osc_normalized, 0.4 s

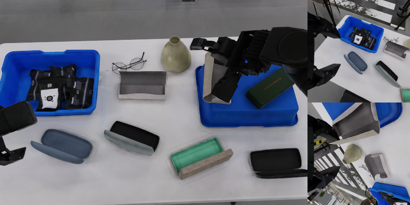R 661 -156 159, 58 36 -73, 17 83 53, 81. L 386 333 225, 42 0 -91, -84 -39 -39, 83. Camera 136 7 852, 46 -1 -89, -3 -100 0

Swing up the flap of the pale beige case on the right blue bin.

[0.009, 0.055, -0.023, 0.000, 0.000, 0.000, -0.57, 0.000, 0.000, 0.000, 0.000, 0.000, 0.000, -0.61]
